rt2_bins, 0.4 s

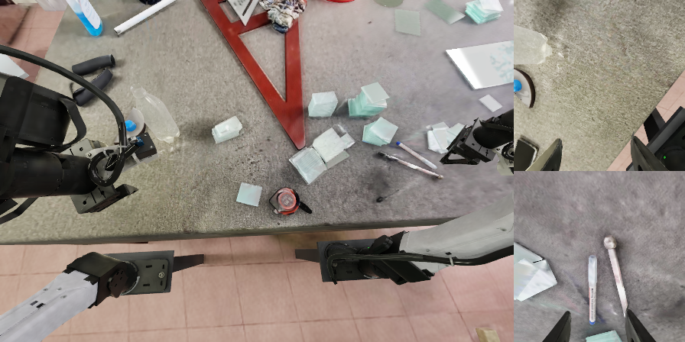R 255 -551 81, 0 1 -100, -72 70 1, 45. L 190 236 180, 30 -10 -95, -86 -45 -22, 56. Camera 45 -8 557, 36 -4 -93, -5 -100 2

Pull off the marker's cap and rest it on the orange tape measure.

0 128 128 127 128 128 128 133 128 128 128 128 128 128 99
